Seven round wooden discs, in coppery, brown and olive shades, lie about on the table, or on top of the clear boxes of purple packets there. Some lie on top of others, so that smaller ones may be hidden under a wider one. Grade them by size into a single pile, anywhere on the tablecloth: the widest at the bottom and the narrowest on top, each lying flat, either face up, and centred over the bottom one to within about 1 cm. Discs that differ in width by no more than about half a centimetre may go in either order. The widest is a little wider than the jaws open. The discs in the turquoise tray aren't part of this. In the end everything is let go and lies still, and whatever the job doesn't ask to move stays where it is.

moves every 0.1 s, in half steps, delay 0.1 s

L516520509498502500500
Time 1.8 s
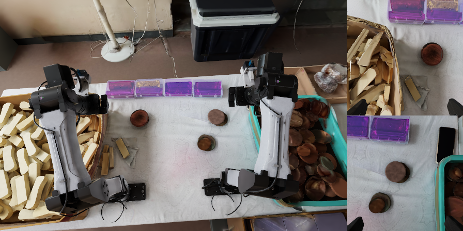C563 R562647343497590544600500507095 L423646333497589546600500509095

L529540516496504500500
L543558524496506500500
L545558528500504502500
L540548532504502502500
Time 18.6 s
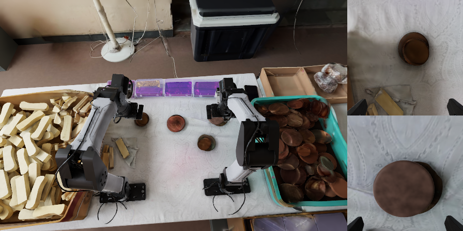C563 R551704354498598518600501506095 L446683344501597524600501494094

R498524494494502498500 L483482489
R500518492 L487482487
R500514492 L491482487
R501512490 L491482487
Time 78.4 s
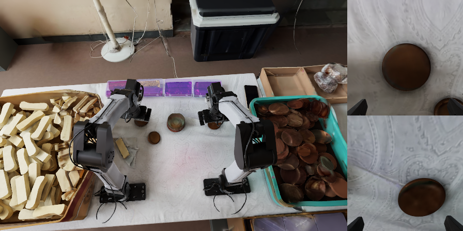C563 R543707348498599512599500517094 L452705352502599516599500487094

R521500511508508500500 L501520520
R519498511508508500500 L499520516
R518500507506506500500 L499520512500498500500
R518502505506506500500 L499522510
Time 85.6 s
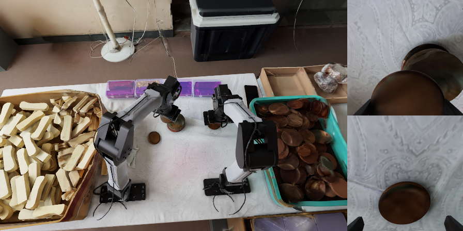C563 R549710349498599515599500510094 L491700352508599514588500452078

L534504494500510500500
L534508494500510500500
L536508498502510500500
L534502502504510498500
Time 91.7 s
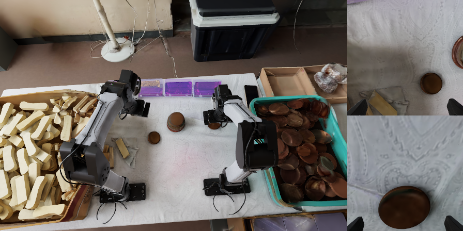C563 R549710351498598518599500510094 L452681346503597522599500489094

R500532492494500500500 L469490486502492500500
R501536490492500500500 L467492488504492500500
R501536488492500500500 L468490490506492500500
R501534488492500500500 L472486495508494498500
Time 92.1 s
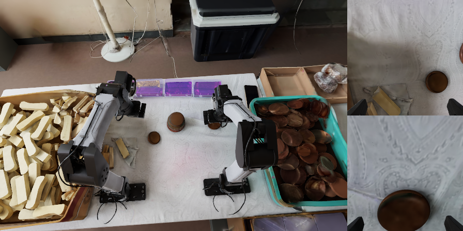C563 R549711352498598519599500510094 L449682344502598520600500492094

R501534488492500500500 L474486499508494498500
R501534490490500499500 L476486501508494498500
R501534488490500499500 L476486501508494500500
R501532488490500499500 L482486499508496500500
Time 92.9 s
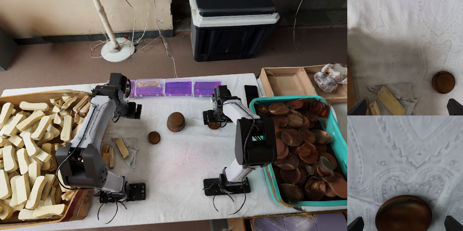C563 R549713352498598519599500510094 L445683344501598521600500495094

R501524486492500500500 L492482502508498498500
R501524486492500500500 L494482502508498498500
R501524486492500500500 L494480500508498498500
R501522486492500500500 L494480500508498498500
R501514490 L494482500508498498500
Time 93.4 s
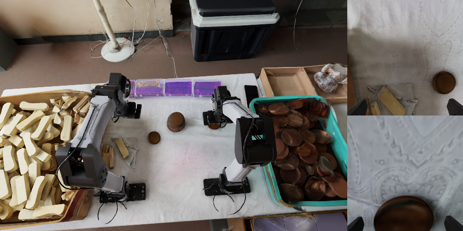C563 R549715351498599517599500510094 L444683344501598521600500495094

R500506496 L494482500508498498500
L494482500506498498500
L494482500508498498500
L494482500508498498500
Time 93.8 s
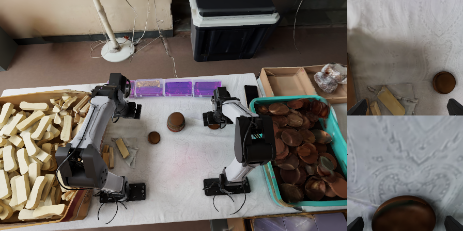C563 R549716351498599516599500510094 L444683344501598521600500495094

L494482500508498498500
L494480502506498498500
L494480502506498498500
L494482502506498498500
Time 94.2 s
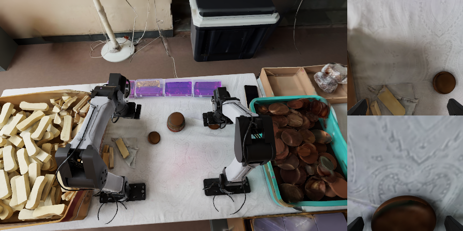C563 R549716351498599515600500510094 L444683344501598522600500496094

L496484502
L496484502
L498484502
L498484502
L498484502
L498484502
L498484502
L498486502
L498490502
L500494502
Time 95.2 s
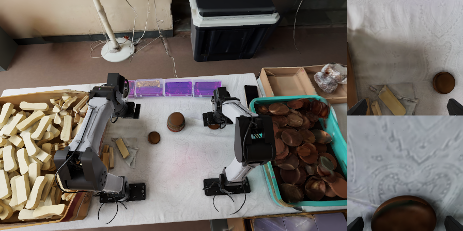C563 R549716351498599515600500510094 L444681343501597524600500496094

L500496502
L500496502
R500500500500500500494 L500496502
R500500500500500500494 L500496502
R500500500500500500489 L500496502
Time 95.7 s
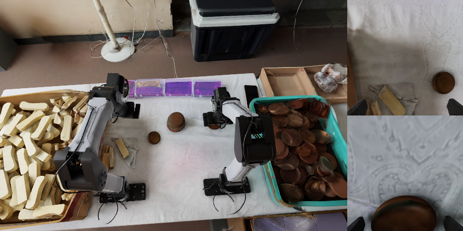C563 R549716351498599515600500510089 L444681343501597524600500496094

R500500500500500500489 L500496502
R500500500500500500489 L500496502
R500500500500500500489 L500496502
R500500500500500500489
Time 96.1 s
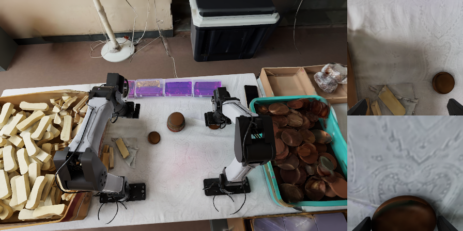C563 R549716351498599515599500510072 L444681344501597524600500497094

R500500500500500500489
R500500500500500500489
R500500500500500500494
R500500500500500500494
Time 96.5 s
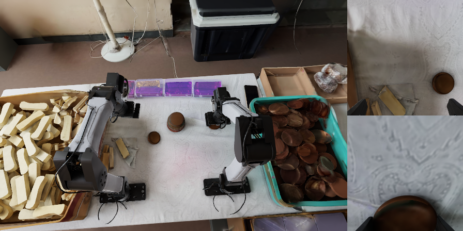C563 R549716351498599515600500510070 L444681344501597524600500496094

R494470500500496500494
R488442499500492500504
R456410504502484500500
R425386508506474500500
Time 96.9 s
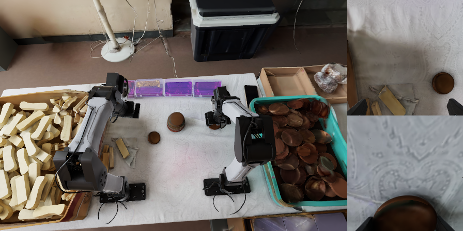C563 R548712351498599513599500511070 L444681344501597524600500496094

R404402503506470500500
R406430491502474500500
R417456486498480498500
R445468489498490498500
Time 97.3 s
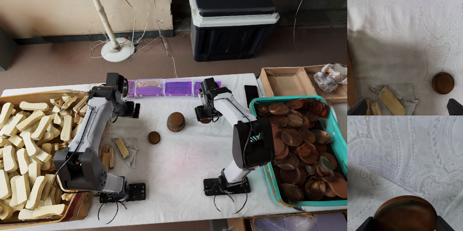C563 R532701351495599515596501529070 L444681344501597524600500496094

R440474497500490498500
R434478498500490500500
R416478502500484498500
R436478503502488500500
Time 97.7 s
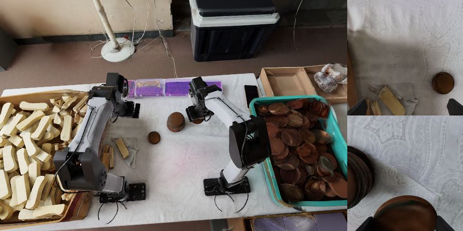C563 R521699350493599514593501537070 L444681344501597524600500496094

R436480505502490500500
R434480502502488498500
R422480506502486498500
R432482502504488498500
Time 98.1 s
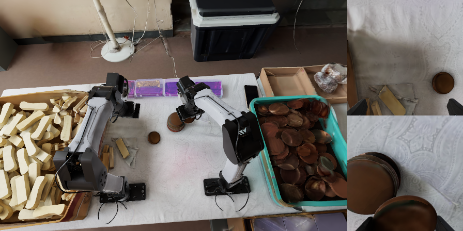C563 R511698351492599513590501543070 L444681344501597524600500496094

R448492501502492498500
R462500502502494498500
R462504504502492498500
R464502504504492498500
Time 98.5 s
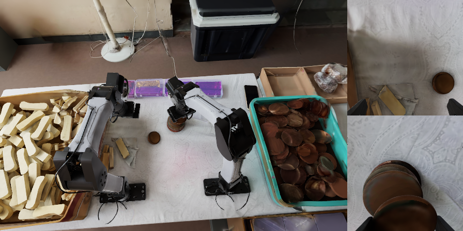C563 R503699350492599511587502549070 L444681344501597524600500496094

R466496508506494500500
R469492510508494502500
R477496513508496502500
R483500513508498502500
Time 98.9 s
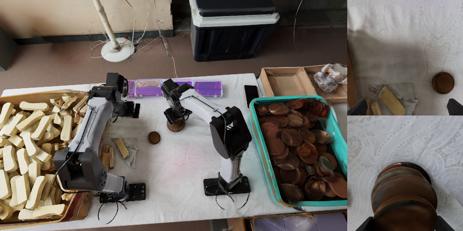C563 R499701349492599510585501552070 L444681344501597524600500496094

R485504511506498500500
R488510507
R492508504
R494504504
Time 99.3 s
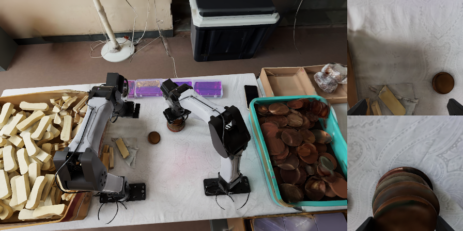C563 R498702350491599511585502552070 L444681344501597524600500496094

R494500502
R494500502
R494498502
R496500502
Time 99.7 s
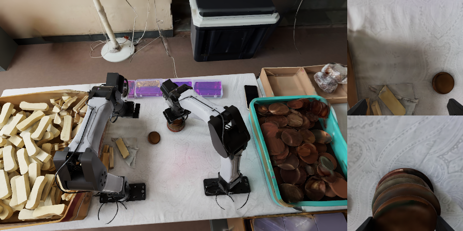C563 R498702350491599512585501553070 L444681344501597524600500496094

R496500500
R496500500
R496500500
R496498502
R496498502
R496498502
R496498502
R496498502
R496498502
R498498502
R500496504
R500496504
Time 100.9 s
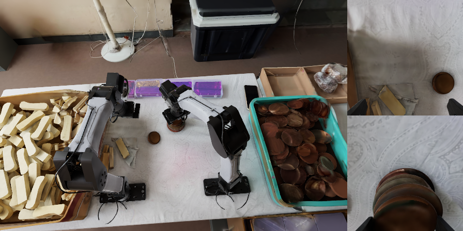C563 R498702350492599512585500553070 L444681344501597524600500496094

R500496502
R498498502
R498498502
R498498502
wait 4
R500500502
R500500502502502502524
R500500502500502502525
R500500500500502500515
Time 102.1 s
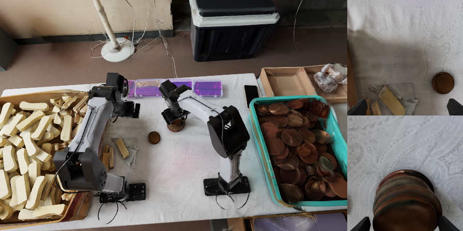C563 R497702351492599513585500553086 L444681344501597524600500496094

hold
hold
hold
R504470496
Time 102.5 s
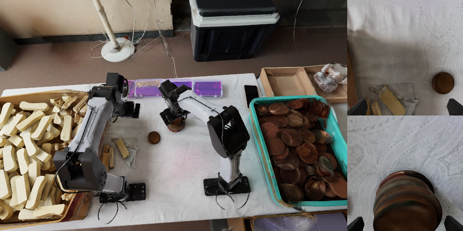C563 R497702351492599513585500553094 L444681344501597524600500496094

R504440496
R502432496
R530434494502506500500
R563442487500512500500
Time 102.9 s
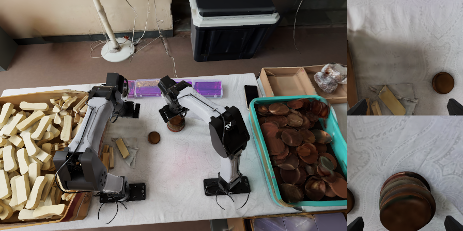C563 R496697352491599514585500553094 L444681344501597524600500496094

R573444488500514500500
R587448491502518502500 L512510493500502502500
R591460489502520500500 L525518487498504502500
R597468485502522500500 L535528480496506502500
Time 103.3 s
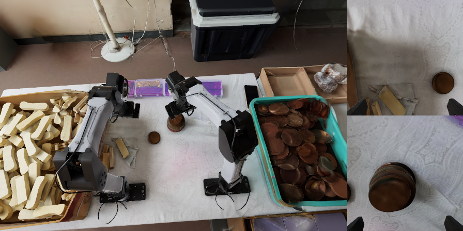C563 R506689352492598516589500546094 L444681344501597524600500496094

R569474488502516500500 L527528483
R569474490504516500500 L535538480496504502500
R575474492504516500500 L543544476496506502500
R591472489504520500500 L560552467496508502500
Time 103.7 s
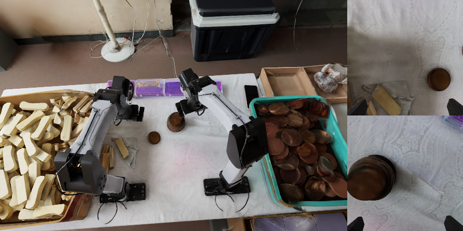C563 R518686351494598517594500535094 L450685340503598522600499491094

R571472492504516500500 L541540480
R567474490504514500500 L537540482500502502500
R571476488504514500500 L541544480500504504500
R587474487504518502500 L552554471498506504500
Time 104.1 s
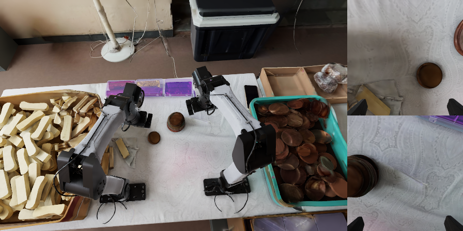C563 R529683352496598520597499524094 L458690336504598520599499486094

R567476488502512502500 L539542478
R563480487504510502500 L531546484498502504500
R561488487502510502500 L531550486500502504500
R569488488504512502500 L533558480498504504500
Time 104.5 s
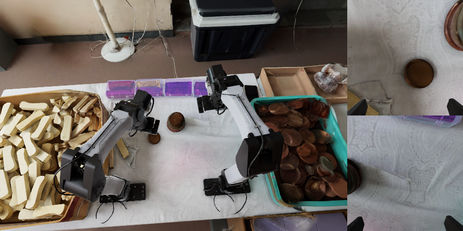C563 R540681352498598522599499515094 L464695332505598518598498481094

R565488489504512502500 L531558480496504504500
R543500488504506502500 L521554489
R527510487504504502500 L512554495498500506500
R519516487 L506552494496500506500
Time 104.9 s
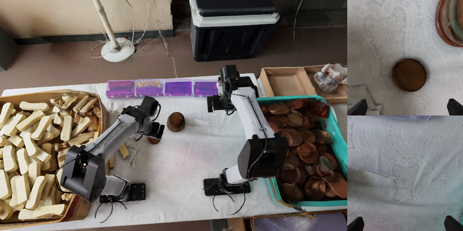C563 R550682351500598521600499506094 L470701330506598517597498478094

R514510495506502502500 L504546494496500506500
R514504501508502502500 L502542494498500506500
R512502503508502502500 L502542492498502506500
R512502501508502502500 L503542490496502506500
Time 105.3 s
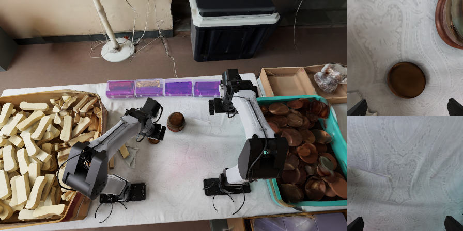C563 R552685350501598521600499503094 L471705330506598517597498477094

R512504499508502502500 L501542490496502506500
R510500499508502502500 L501538490496500506500
R508496500508500502500 L499532490496500506500
R504490500508498502500 L499528490496500506500
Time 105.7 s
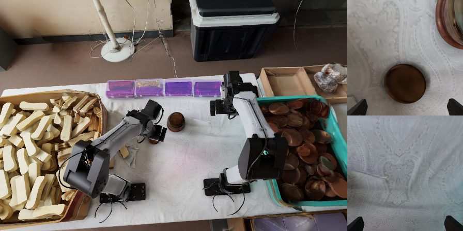C563 R554687350501598521600499502094 L471707330507598517597498476094

R502490500506498502500 L497526490496500506500
R502490496506498502500 L497526488494500506500
R502490496506498502500 L497526488494500506500
R502490496506498502500 L497526486494500506500
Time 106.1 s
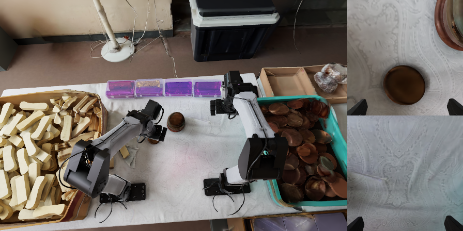C563 R554687351501598522600499501094 L471707330507598518597498476094

R502490496506498502500 L497526488494500506500
R502490496 L497526488494500506500
R502492498 L497526488494500506500
R500494498 L497526488494500506500
R500496498 L497524488494500506500
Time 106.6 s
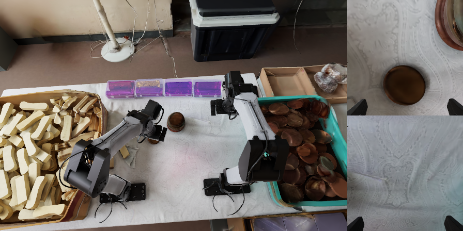C563 R554687351501597523600499501094 L471707330507598518597498476094

R500496498 L497522488496500506500
R500496498 L496512492
R500496498 L496506496
R500496498 L496506498
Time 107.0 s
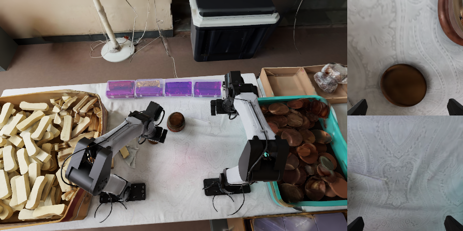C563 R554687351501597523600499502094 L471710329505599515597499475094

R500496498 L496504498
R500496498 L496506498
L496504498
L496506496
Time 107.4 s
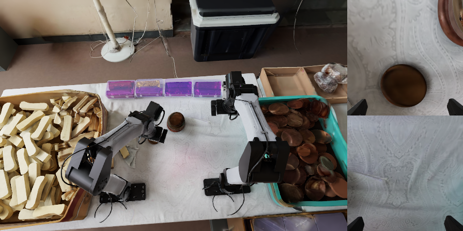C563 R554686350500597524600500502094 L471710329505599516597499475094

L496506496
L496506498
L496504498
L496504498
L496504498
L496504496
L494516498
L494524498
L494530500
L494524502
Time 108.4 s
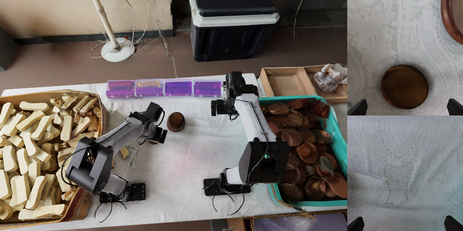C563 R554686350500597524600500502094 L471712328505599515597499475094

L498520506
L498518508
L498520508
L498522508
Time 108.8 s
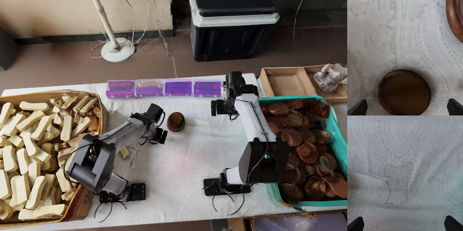C563 R554686350500597524600500502094 L471714329505599515597499475094

L498518506
L498514506
L496508502
L496506502
